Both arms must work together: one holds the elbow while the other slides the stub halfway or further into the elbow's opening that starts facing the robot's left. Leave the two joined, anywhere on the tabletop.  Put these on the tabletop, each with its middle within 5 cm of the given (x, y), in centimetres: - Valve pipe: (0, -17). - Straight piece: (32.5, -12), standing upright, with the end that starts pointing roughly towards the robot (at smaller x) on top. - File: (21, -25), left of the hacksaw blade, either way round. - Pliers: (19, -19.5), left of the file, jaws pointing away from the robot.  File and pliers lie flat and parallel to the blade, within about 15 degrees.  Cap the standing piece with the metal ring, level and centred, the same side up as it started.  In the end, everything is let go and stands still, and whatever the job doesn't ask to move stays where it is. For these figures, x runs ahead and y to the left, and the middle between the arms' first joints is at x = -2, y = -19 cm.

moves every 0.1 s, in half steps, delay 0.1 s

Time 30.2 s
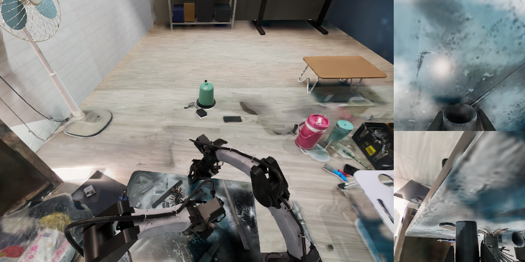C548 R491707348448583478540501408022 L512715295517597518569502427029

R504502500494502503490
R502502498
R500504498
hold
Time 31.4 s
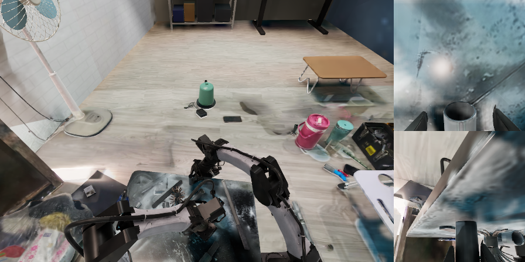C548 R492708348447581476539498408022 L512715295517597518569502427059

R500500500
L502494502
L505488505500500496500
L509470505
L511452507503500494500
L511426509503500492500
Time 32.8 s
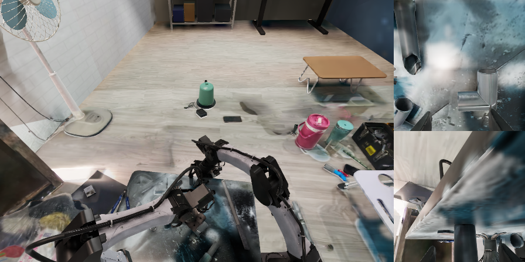C548 R493709348447581476539498408057 L500700299515597520573503431051

R498494502 L445492506496498496494
R498494502 L435494506497498494494
R498494502 L418494513497494494500
R498494502 L447492506497498494500
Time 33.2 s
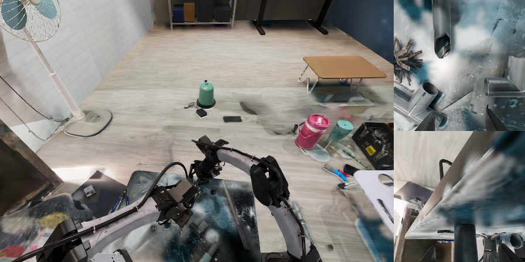C548 R493709348447581476539498408057 L488699302515597520576502435045

R502484504 L449494504497500494494
R505472505 L437496505497498494494
R507462509 L420496509499496494500
R505462513 L449494504499500494500
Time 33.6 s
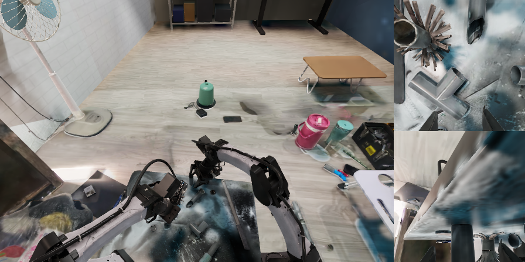C548 R494709347448582474540496408057 L476699305515597522580501440039

R508444519506502503500 L449496502499502492500
R514428520506502503500 L441496503501500492500
R515414524507502505500 L425496507503498492500
R512428521509502507500 L453494503501504492500
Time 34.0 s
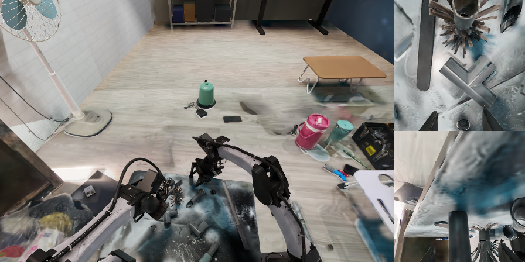C548 R495705348449582473539494408057 L467699308515596523582501443039

R510430517511498507500 L453496503501504494500
R511426511511496507500 L445496506503502492500
R513418512513494508500 L428496510505498493500
R509430513513496510500 L453496503505504493500
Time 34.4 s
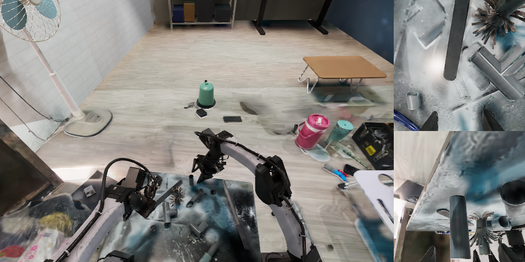C548 R498699348450582473540494409057 L455699310514596526585502447039

R504442504519488512500 L455496503505506493500
R501454492521478512500 L447496506507502493500
R502462482521474512500 L436496511509500493500
R503470472522466515500 L453512509509502493500
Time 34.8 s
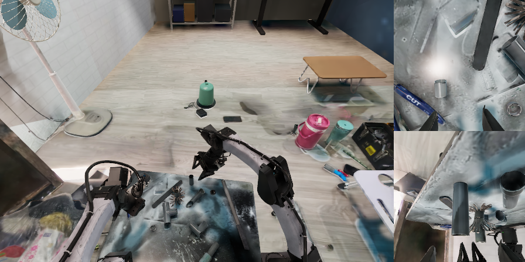C548 R498694349448582475546502411057 L444699312513595529587503450039

R504478462524460515500 L469528508507506493500
R502480462528454517500 L492534503503506492500
R500480462530452520500 L502532498501506492500
R497480459532448522500 L508516499501504492500
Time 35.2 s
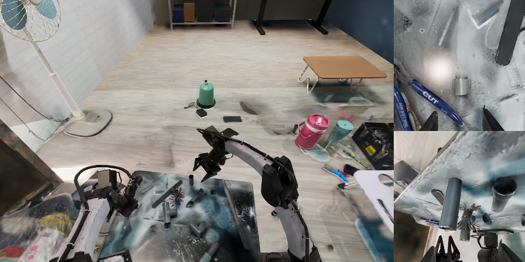C548 R501693345448582475563516424057 L438704313513594532586505449039

R495480455530448522500 L508508499501502492500
R495480455530448522500 L506500501501500492500
R495480455531448524500 L506500501501500492500
R495480457531448524500 L506500501501500492500
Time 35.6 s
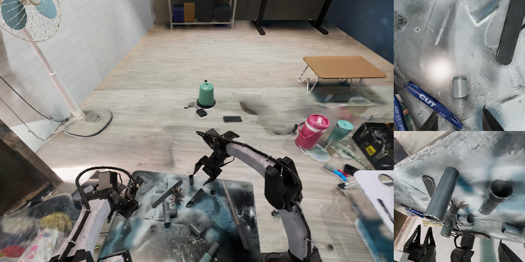C548 R502694340448581473577531444057 L438705313514594532586505449039

R495478455529448524500 L506500501501500492500
R495480457529448524500 L506500501501500492500
R495482457531448524500 L506500501
R495482457531448524496
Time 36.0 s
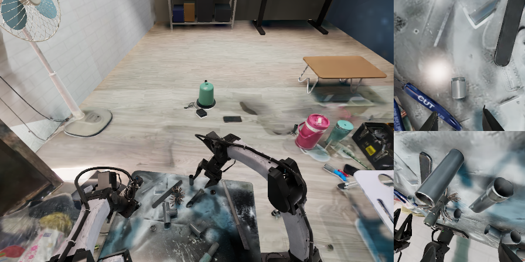C548 R503694336447580472584542465057 L439704313516593532586503449039

R497482457529448524500
R497482457529448526500
R497484457529448526500
R495484457529448526500
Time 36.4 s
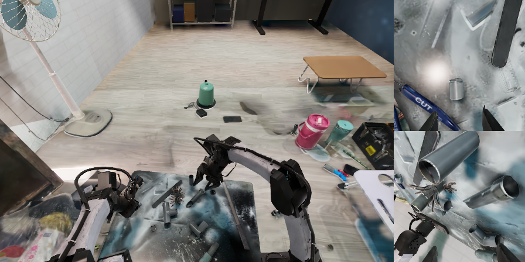C548 R505694332447580470584553492054 L439704313518593532586501449039

R495484457531448528500
R495484457531448528500
R497484455529448528500
R497484457529448528500
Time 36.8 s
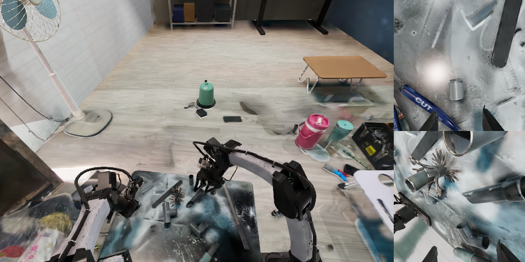C548 R505695328447578468577560519054 L439704313518593532586501449039

R497484457529448528500
R497486457529448528500
R497484457529448530500
R499486458529448530500
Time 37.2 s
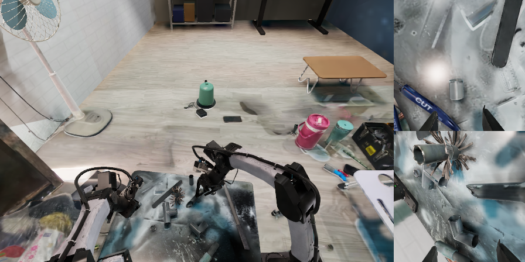C548 R506696324446577466561563548054 L439704313518593532586501449039

R499486458529450530500
R499486456527450529500
R499486456527450529500
R497488457527450531500
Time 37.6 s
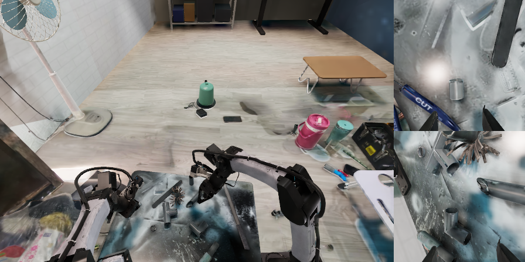C548 R507696320446576464543562566054 L439704313518593532586501449039

R499488458527450531500
R499488456527450531500
R499488456527450531500
R499488458527450531500
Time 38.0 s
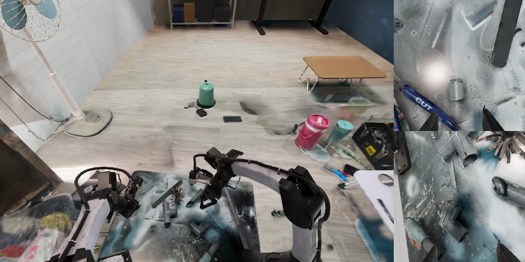C548 R507697317446575461519556581054 L439704313518593532586501449039

R499488458527450531500
R499490458527450531500
R499490458527450531500
R499490458524450533500
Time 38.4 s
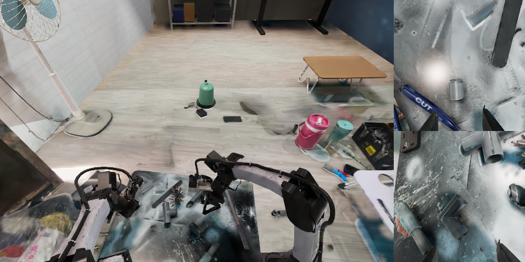C548 R508697313447574459493545589054 L439704313518593532586501449039

R499490458524450533500
R497490457524450533500
R497490457524450533500
R497490457524452533500
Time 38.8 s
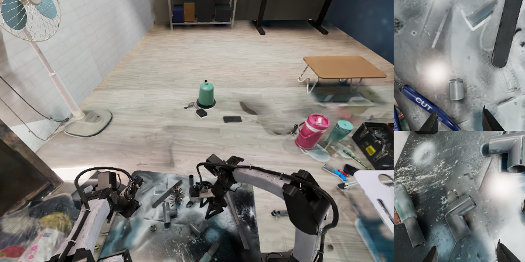C548 R508698309447572455467531589054 L439704313518593532586501449039

R499492458524452535500
R499492458524452535500
R499494458522452533500
R498498464515464526500
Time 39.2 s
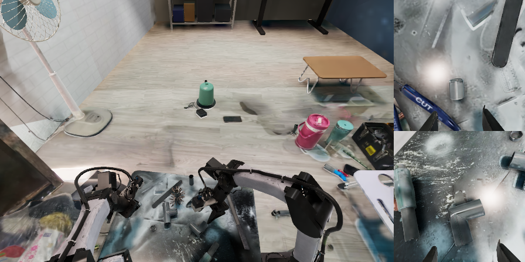C548 R507698306448571453444513582054 L439704313517593532586502449039

R497502471510476519500
R499506476504484515500
R499506478501488510500
R499506478499490510500
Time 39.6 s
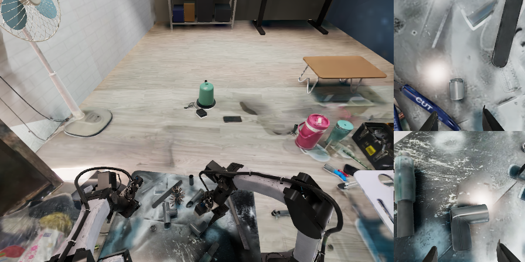C548 R507700304448571452434503575054 L439704313517593532586502449039

R499504478497492508500
R499502476495494505500
R499500478494496503500
R498498480494496503500
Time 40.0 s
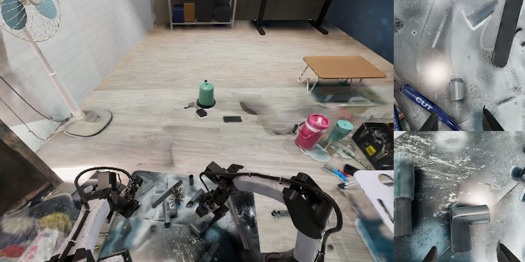C548 R507701304448570452432500574054 L439704313517593532586502449039

R498498480494496503500
R498498480494496503500
R500498482494498501500
R499496490
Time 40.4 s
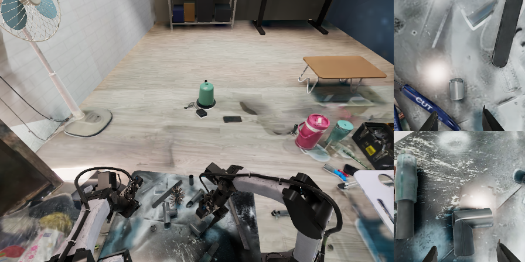C548 R506701302448569450431500573054 L439704313517593532586502449039

R500496496
hold
hold
R500504500
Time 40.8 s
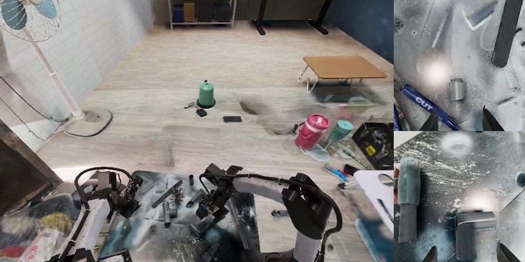C548 R506701301448568449431501572054 L439704313517593532586502449039

R500510500
R500516500
R500514500
R500510500
R500508500
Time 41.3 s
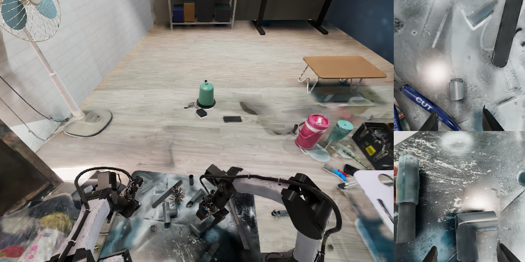C548 R506702301447568449431500572054 L439704313517593532586502449039

R500508502
R500506502
R500506502
R500506500
R500506500
R500506500
R500506500
R500506500
R500506500
R502506500
R502504500
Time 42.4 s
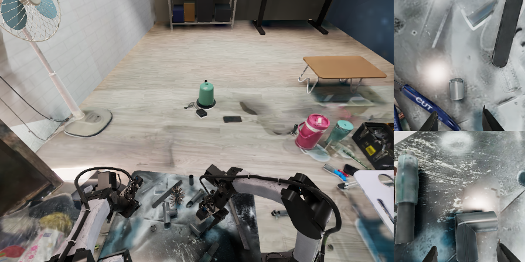C548 R506703301447568449431500572054 L439704313517593532586502449039

hold
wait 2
R504520502500496500500 L498518498500494500500
R505534505500492500500 L498534498500490500500
R507538505502490500500 L499538494496490500500
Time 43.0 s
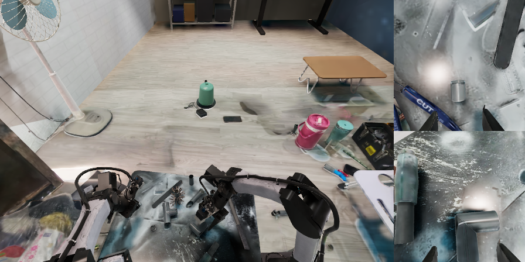C548 R506705301448568449431502572054 L439706314517593533586503449039

R505532505504492502500 L499534494496490500500
R503524506505492505500 L498526498498494500500
R504524504504494504500 L500522498
R504522504502494502500 L500520498
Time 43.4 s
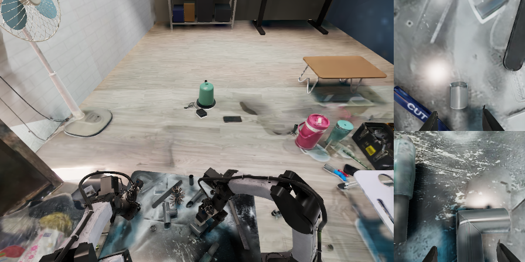C548 R507710301450568447428502570054 L439712313516593533588502453039

R504520504 L500518500
R501514506 L500516498498496500500
R499512508504496504500 L500514500
R499512510504498504500 L500514502
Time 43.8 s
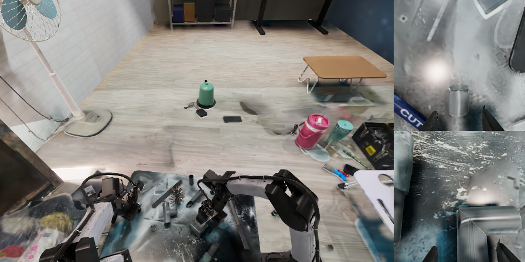C548 R507713301451568446428503569054 L439714313515593533588502453039

R499508508 L502510502
R501504506 L502506500
R504500504
R504500504
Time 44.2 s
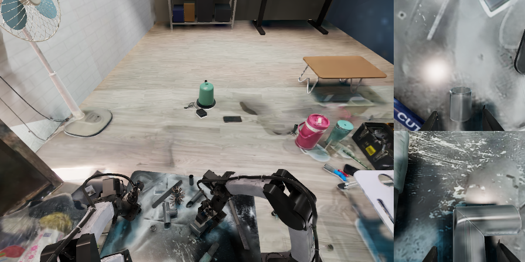C548 R506715301451568446427502569054 L438716314515593533589502454039

R504500504
R504500504
R502500504
R502500504
R502500504
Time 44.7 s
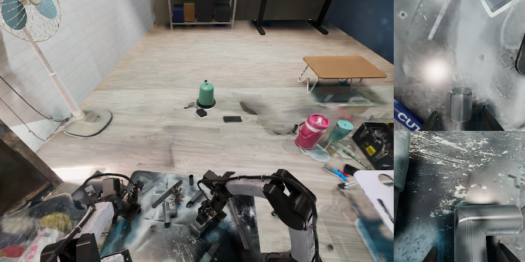C548 R506715301451568446427501568054 L438716314515593533589502455039

hold
hold
hold
hold
R500498500500500500460 L500500500500500500473
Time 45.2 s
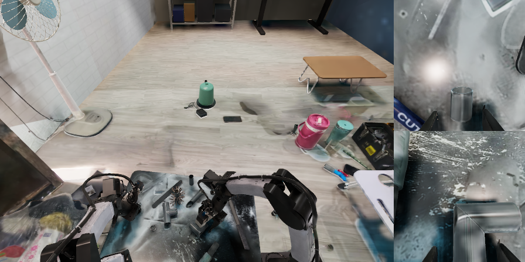C548 R507715302451568446427501568054 L438716314515593533589502455039

R500498500500500500460 L500500500500500500473
R498494502502500502468 L500500500500500500487
R496490504502500502472 L500500500500500500493
R498474504502500502472 L500494504502500500493
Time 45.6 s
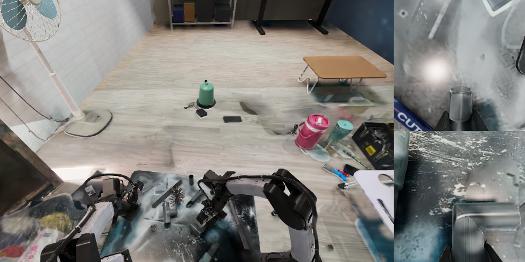C548 R507715302451568446427501568029 L438716314515593533589502455019

R498456504502502502472 L499488508504500500493
R515448506502512502490 L501466508504502500490
R529440509504520502490 L503444506504504500490
R551444510504532502490 L516422504510516501490
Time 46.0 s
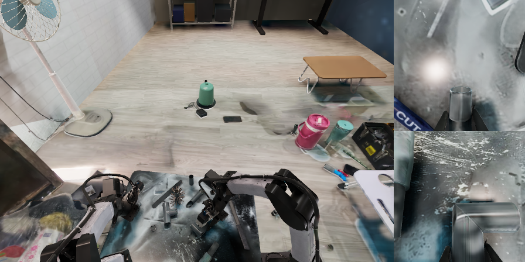C548 R509713301450568446428503570029 L439715312515594530589500455019

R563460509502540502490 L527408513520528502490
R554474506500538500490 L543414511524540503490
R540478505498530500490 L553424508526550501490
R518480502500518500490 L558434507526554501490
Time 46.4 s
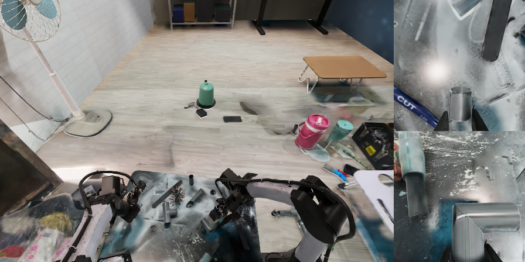C548 R519709303441568457441501581029 L442707309518594530584502445017

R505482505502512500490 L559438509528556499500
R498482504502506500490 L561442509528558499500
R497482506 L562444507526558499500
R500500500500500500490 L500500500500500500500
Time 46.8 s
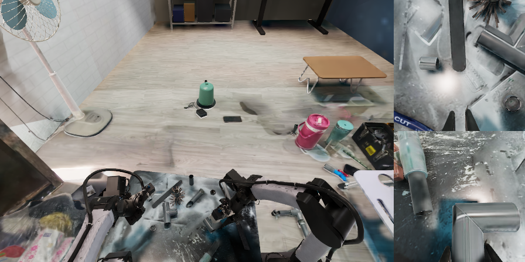C548 R521709302440568459445502584029 L449702308525591532567508426008

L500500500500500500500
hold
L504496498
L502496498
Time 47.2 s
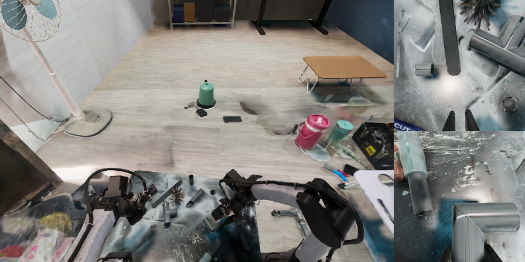C548 R521709302440568459445502584029 L450702307526591532564508424008

L502496502500494498506
L504494504500484498506
L503494510500470498507
L500492516500456498500
L498494516498446496506
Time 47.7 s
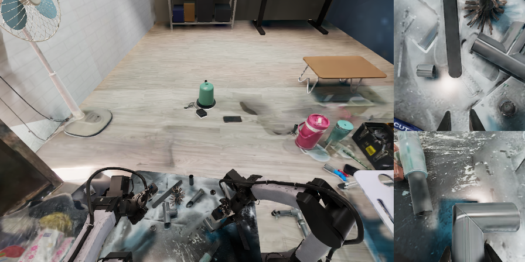C548 R521709302440568459445502584029 L451702309524591534569508428016

L494494515496440496500
L492494515496438496505
L490494517496436496500
L490492521498436498506
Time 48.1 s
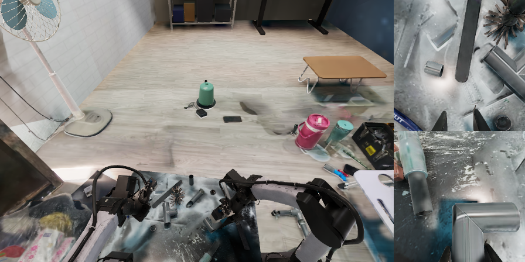C548 R521709302440568459445502584029 L453701311516591538585506448023

L489490523498434498505
L489488527500434498506
L490480533504434496500
L491472539506434497505
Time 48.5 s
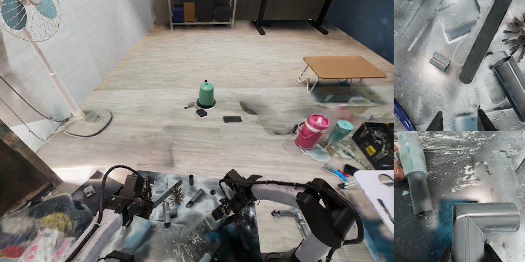C548 R521709302440568459445502584029 L455703313506593536596504474031

L493468541508434497500
L493468539508434497500
L492470535508434497500
L490472533506436497500
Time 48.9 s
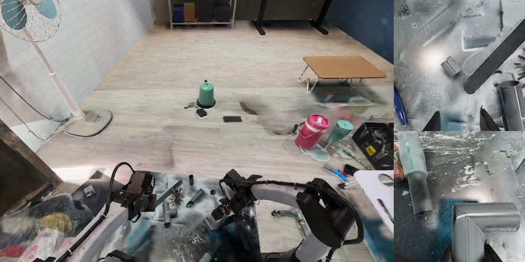C548 R521709302440568459445502584029 L456702318496593536600503502034

L492472533506436499500
L494472534506436499500
L496472534508436499500
L494474534508436499500
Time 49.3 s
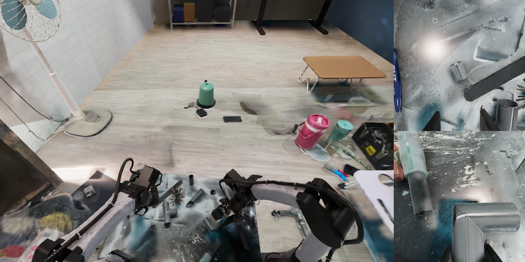C548 R521709302440568459445502584029 L457701323486594531595504531034

L494474534508438499500
L495486530510452499500
L497496526512466499500
L498502520508478501500
